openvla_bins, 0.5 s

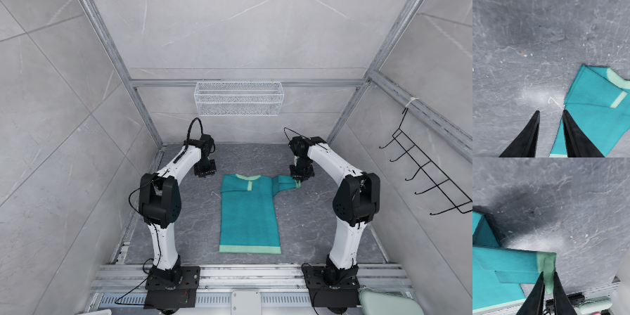R 310 115 798, 15 66 73, 98 -3 -17, 11. L -143 90 826, 4 54 84, 97 -21 9, 33. Camera 799, 0 -64 -77

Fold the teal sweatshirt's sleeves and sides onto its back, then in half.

86 114 96 150 130 116 0 128 128 128 128 128 128 92
